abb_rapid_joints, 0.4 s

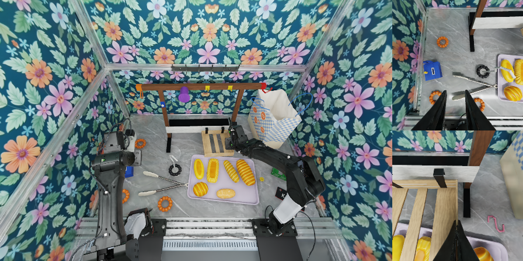R joints 27 97 65 -17 15 19, 418 -136 125, 67 7 -74, 8 -100 -2, 4. L joints 14 57 70 -68 10 10, 239 339 257, 56 0 -83, 0 -100 0, 32. Camera -127 72 901, 63 -1 -78, 0 -100 1
T_ROB_R: MoveAbsJ [27.3,97.0,65.5,-17.2,14.7,18.7], vmax, fine, tool0;
T_ROB_R: g_MoveTo 3.6;
T_ROB_L: MoveAbsJ [13.5,56.6,70.3,-67.6,9.7,10.2], vmax, fine, tool0;
T_ROB_L: g_MoveTo 31.5;

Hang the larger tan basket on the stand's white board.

T_ROB_R: MoveAbsJ [27.0,96.8,64.6,-15.1,17.4,19.0], vmax, fine, tool0;
T_ROB_R: g_MoveTo 0.0;
T_ROB_L: g_MoveTo 30.6;
